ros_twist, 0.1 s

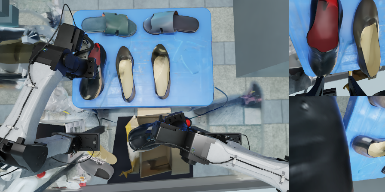R 106 -103 117, 28 8 -96, 91 29 29, 8. L 288 206 142, 1 -14 -99, -5 -99 14, 42. Camera 157 -5 858, 5 1 -100, 0 -100 -1

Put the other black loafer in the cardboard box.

right_twist: {linear: {x: -0.091, y: 0.077, z: -0.142}, angular: {x: 0.03, y: 0.01, z: 1.18}}
right_gripper: {position: 0.000}
left_twist: {linear: {x: 0.155, y: -0.025, z: -0.114}, angular: {x: -0.09, y: 0.01, z: -0.08}}
left_gripper: {position: 0.046}
